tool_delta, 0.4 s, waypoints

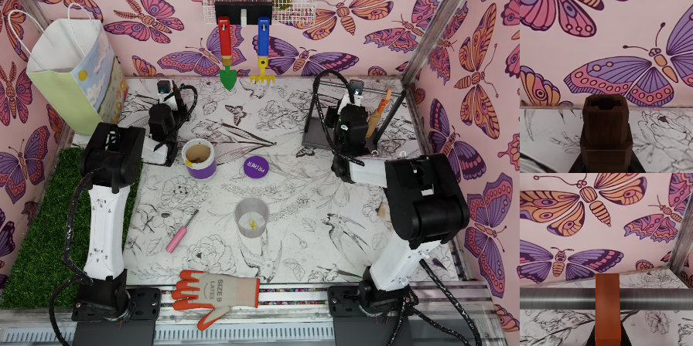R 248 670 595, 19 15 97, 98 -1 -19, 10. L -259 783 707, -3 9 100, 100 -1 3, 26. Camera 849, 1 88 48, 100 -2 0

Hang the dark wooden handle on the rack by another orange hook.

R520500493500503501490 L500500500500500500474
